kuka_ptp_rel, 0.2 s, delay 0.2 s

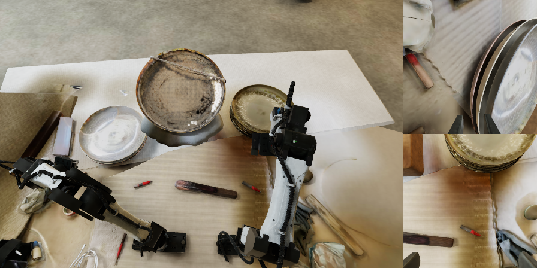R joints -14 77 99 -84 -7 -11, 274 -207 313, 48 1 -88, -2 -100 -2, 94. L joints 68 121 93 -47 38 -15, 269 541 86, 66 -5 -75, 73 -19 65, 20. Camera -102 7 986, 52 1 -85, 5 -100 1

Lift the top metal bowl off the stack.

L: PTP_REL {A1 -0.52, A2 0.16, A3 0.26, A4 -0.25, A5 -0.16, A6 -0.06}
L: GRIP(18.7)
